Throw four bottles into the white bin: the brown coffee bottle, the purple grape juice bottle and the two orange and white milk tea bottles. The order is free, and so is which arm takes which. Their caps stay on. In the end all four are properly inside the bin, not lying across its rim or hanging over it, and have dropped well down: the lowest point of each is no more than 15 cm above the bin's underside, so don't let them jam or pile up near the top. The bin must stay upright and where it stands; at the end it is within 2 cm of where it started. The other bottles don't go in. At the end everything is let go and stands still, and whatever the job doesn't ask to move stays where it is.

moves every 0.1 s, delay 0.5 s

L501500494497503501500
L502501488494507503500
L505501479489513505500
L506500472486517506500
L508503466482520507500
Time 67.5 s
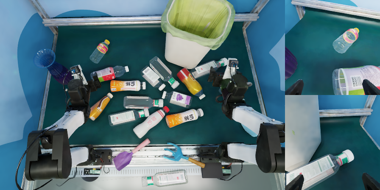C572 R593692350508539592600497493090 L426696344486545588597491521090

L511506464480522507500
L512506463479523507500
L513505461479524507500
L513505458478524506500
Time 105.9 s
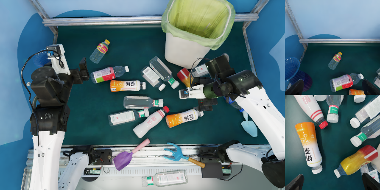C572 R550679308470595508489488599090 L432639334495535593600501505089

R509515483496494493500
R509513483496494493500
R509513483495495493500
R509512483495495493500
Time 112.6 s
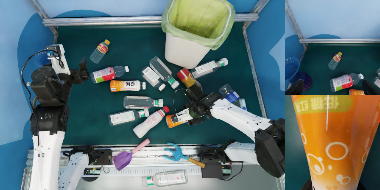C572 R551718293485599494470502595050 L432639334495535594600501505089

R498501502
R498500502
R498500502
R499501502
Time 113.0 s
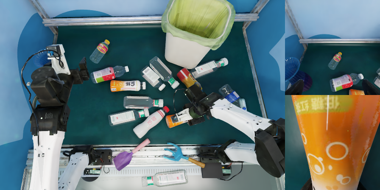C572 R551718293486599494470502595050 L432639334495535594600501505089

R499501502
R498501502
R498500502
R498500502
R499486504502502503500
R499472505504503505500
R498450512507505509500
R496432519509507512500
R495425525509508514500
R495427524507508514500
R496431522506507513500
R496431523506507514500
R495429526507507514500
R494427528508507515500
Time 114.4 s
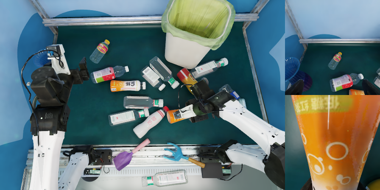C572 R551704298478598504475491596050 L432639334495535594600501505089

R493428529508507515500
R494432530507507516500
R494433531507508516500
R494432532508508516500
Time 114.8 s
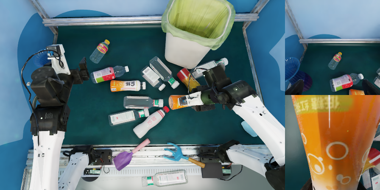C572 R550683308468594515485480597050 L432639334495535594600501505089

R494431534509508517500
R495430536510508517500
R496432539510508518500
R496432542510508519500
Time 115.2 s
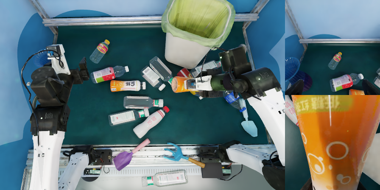C572 R550661318459587527496469595050 L432639334495535594600501505089

R497438548510508520500
R499443553510508520500
R500459552509506519500
R500471551508505517500
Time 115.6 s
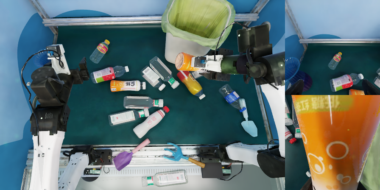C572 R550641329452578539508459591050 L432639334495535594600501505089

R500477549508503516500
R498475538510502513500
R499478539511501513500
R500481540511501513500
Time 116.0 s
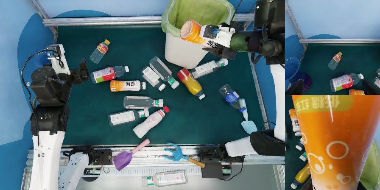C572 R550625345445567551524454586050 L432639334495535594600501505089

R502485548511501514500
R502487541509501511500
R502488541510501511500
R502484537511500511500
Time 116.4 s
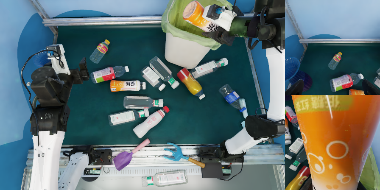C572 R551625358442561553533458584050 L432639334495535594600501505089

R502483537512500511500
R503486536510500510500
R502484528510500508500
R501481523510499508500
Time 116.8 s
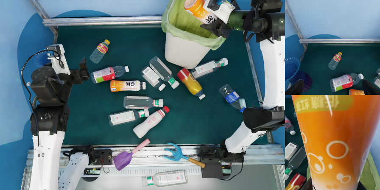C572 R553629369439557555539461583050 L432639334495535594600501505089

R501478519511499507500
R501479518511499507500
R502481518510499506500
R502482517509499506500
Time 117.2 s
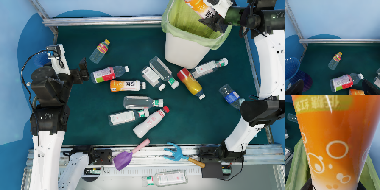C572 R553633378437553557543463582050 L432639334495535594600501505089

R502484516508499506500
R502483515509499505500
R502481514509499505500
R502478512509499505500
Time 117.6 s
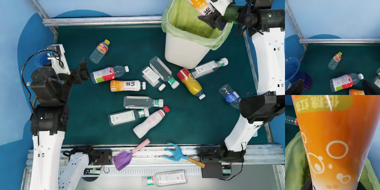C572 R554634382435550558545463581050 L432639334495535594600501505089

R501478510509499504500
R501478508509499504500
R501477507509499504500
R501477506509499504500
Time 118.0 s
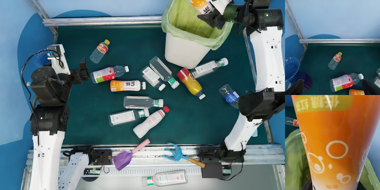C572 R554636385435549558546464581050 L432639334495535594600501505089

R501478506509499503500
R501479506509499503500
R501479505508499503500
R501479505508499503500
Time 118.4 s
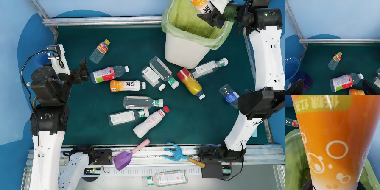C572 R554636386434548558546464581050 L432639334495535594600501505089

R501480505508499503500
R501479505508499503500
R501480505508499503500
R501479505508499503500
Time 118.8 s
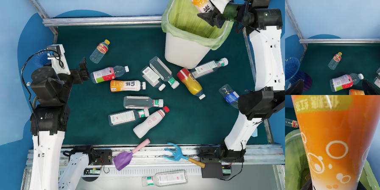C572 R554636387434547559546464581050 L432639334495535594600501505089

R501479505508499503500
R501479505508499503500
R501479505508499503500
R501479505508499503500
R501481505508499503500
R501484504506499502500
R500491502504499501500
R500494501
R500498501
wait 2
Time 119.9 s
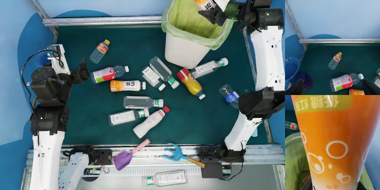C572 R554633388433543560547461580050 L432639334495535594600501505089

R501499501
R501499501501500500540
R500499501501500500540
R500499501501500500525
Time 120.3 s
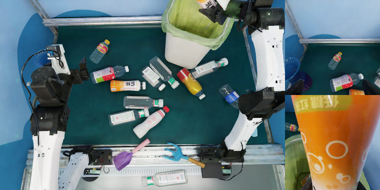C572 R554631388432542561546460579050 L432639334495535594600501505089

hold
hold
hold
hold
R492496490498500499500
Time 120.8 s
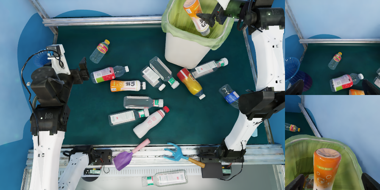C572 R554630388432541561546459579089 L432639334495535594600501505089

R484492481497499498500
R476488470496499497500
R471483461496499496500
R470477455497499495500
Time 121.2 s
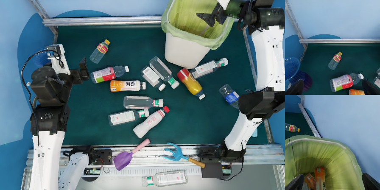C572 R554630388432541561546459579090 L432639334495535594600501505089

R482480464498500496500
R484491467495501495500
R481501467493501494500
R476505463492500493500
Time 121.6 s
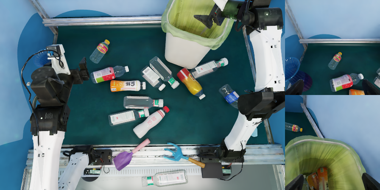C572 R550631385432543559545461581090 L432639334495535594600501505089

R481501468494500494500
R482502467495500493500
R482506467494501492500
R478511463493500491500
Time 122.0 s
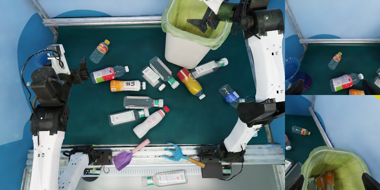C572 R542625376430545556540460582090 L432639334495535594600501505089

R483508470495500492500
R485511471494500492500
R485515472494500491500
R480520468492499490500
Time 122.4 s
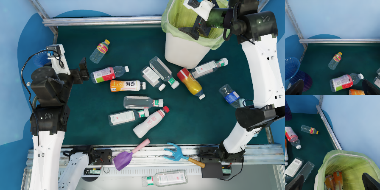C572 R533626368431551551536463586090 L432639334495535594600501505089

R485514472494499492500
R486516475494499491500
R488522477494500490500
R483529476492499488500
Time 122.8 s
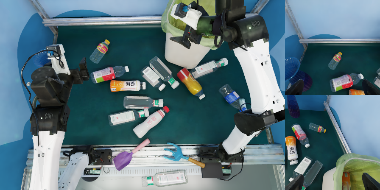C572 R525630360432558546530465589090 L432639334495535594600501505089

R480537476491498488500
R480541481491498488500
R483550487489499487500
R491542493491500488500
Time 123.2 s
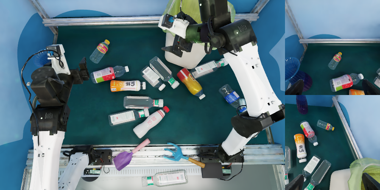C572 R517635353434564539524469592090 L432639334495535594600501505089

R491544493491500488500
R490544492491499488500
R486549490491498487500
R490541491492498489500
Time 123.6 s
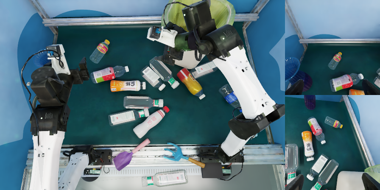C572 R510642346438571533518472594090 L432639334495535594600501505089

R491543492492498489500
R492542492492498489500
R488548490491497488500
R491540490492498489500
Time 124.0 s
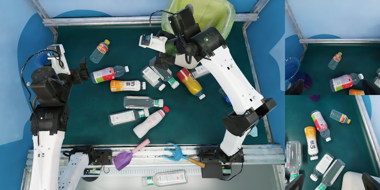C572 R505652345443578526514477596090 L432639334495535594600501505089

R492538491493498489500
R492535491494498490500
R489540491493497489500
R493534491494498490500
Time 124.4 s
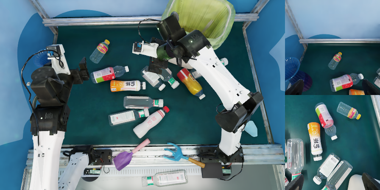C572 R500663344447583519509483598090 L432639334495535594600501505089

R493537490493497489500
R496535489494498490500
R494534490494497490500
R496534488494497490500
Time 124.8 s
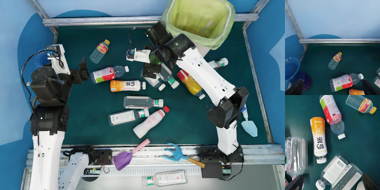C572 R495674343452587512505489599090 L432639334495535594600501505089

R498527490495498491500
R501522490496498491500
R502518491496499492500
R502518490496498492500
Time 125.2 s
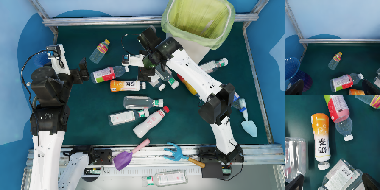C572 R491684342457590506502494600090 L432639334495535594600501505089

R503519489496498492500
R504519489496498492500
R504518489496498492500
R503517490496498492500
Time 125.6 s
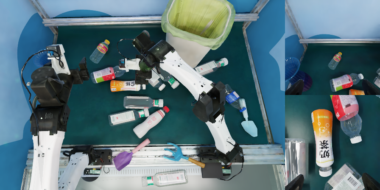C572 R488691341460592503500497600090 L432639334495535594600501505089

R504516490497499492500
R505514489497499492500
R507512489497499493500
R508511490497499493500
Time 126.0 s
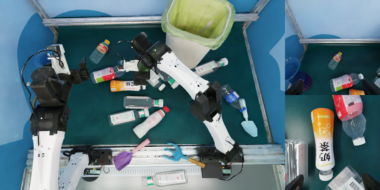C572 R487694341462592501499499600090 L432639334495535594600501505089

R508511490497499493500
R508511490497499493500
R508511490497499493500
R508511490497499493500
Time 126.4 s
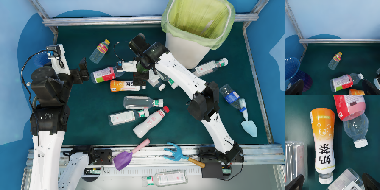C572 R485696341462593500499499600090 L432639334495535594600501505089

R508511490497499493500
R507510491497499494500
R505509493498499495500
R504506496498500497500
R503503498
R502502499
R502502499
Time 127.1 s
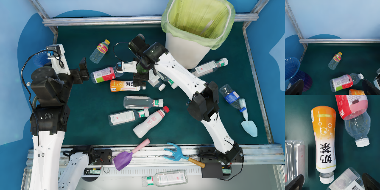C572 R486696340464593500498500600090 L432639334495535594600501505089

R502502500
hold
hold
R495512500500499500500
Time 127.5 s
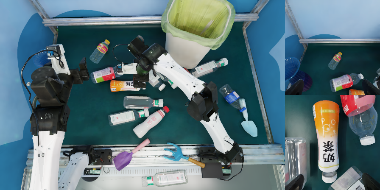C572 R487698339467594498498501600090 L432639334495535594600501505089

R490524500500498500500
R485535499
R484540499
R486531500
R488523503
R489516505502500502500
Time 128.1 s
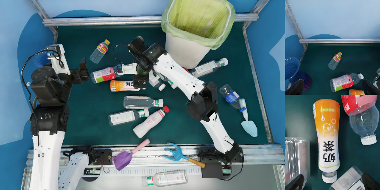C572 R487699338467595498498502600090 L432639334495535594600501505089

R490514505
R492515503
R492512503
R492508503
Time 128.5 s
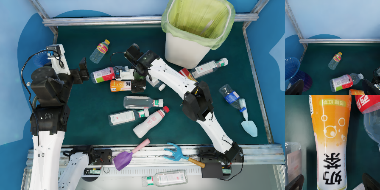C572 R483710336470595495496504600090 L432639334495535594600501505089

R492507503
R493509502
R495508502
R495507501
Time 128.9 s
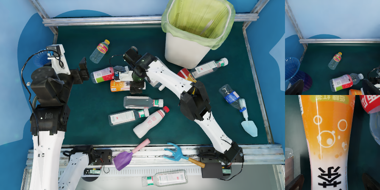C572 R482716337470595495496504600090 L432639334495535594600501505089

R496506501
R497506501501501501495
R497506501501501500495
R498505500501500500490
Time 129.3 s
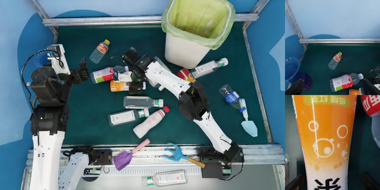C572 R480718337469595495495503600090 L432639334495535594600501505089

R498502501501500500490
R497501501501500501490
R498501501501500501490
R498501501501500501490
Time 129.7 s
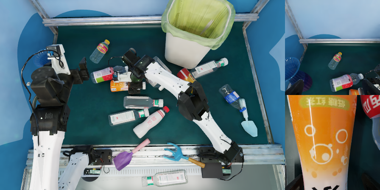C572 R479719337468595496496503600087 L432639334495535594600501505089

R498502501500500501490
R498501501500500501490
R498501501500500501490
R498501501500500501490
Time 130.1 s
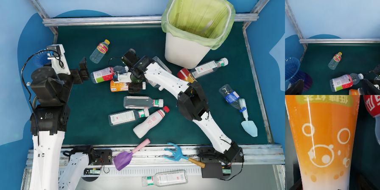C572 R479719337469595496496503600072 L432639334495535594600501505089

R498501501500500501490
R498500501501500501490
R498500501500500501490
R498500501500500501490
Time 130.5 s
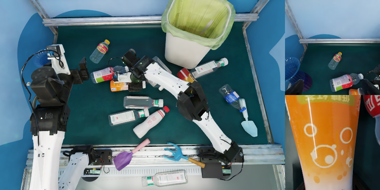C572 R479720337469595496496502600057 L432639334495535594600501505089

R499500501500500500495
R499500500500500500495
R500486500502501502495
R502471500503502504505
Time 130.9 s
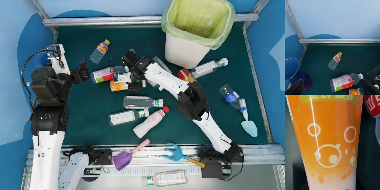C572 R479720337469595496496502600049 L432639334495535594600501505089

R508449502505504507500
R512426504507505509500
R508428507508504510500
R510417512510505512500
